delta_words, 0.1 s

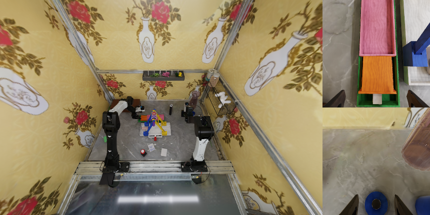R 249 828 648, 0 58 82, 100 0 0, 50. L -223 811 589, 56 83 3, 3 1 -100, 83. Camera 893, 0 76 65, 100 1 0

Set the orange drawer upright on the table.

R right 0 L left 1 down 15 away 2 tipaway 0 open 1
